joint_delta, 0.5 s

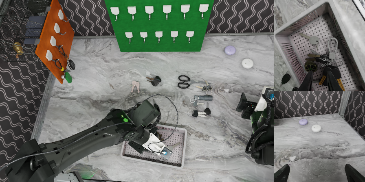R joints -2 90 14 57 6 5, 364 -343 88, 93 -16 -33, -18 -98 -4, 90. L joints -49 88 56 -43 15 76, 180 42 84, -1 -35 -94, -82 54 -19, 24. Camera -3 -1 868, 44 13 -89, 7 -99 -11

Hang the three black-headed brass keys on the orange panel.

L493563498509547507499
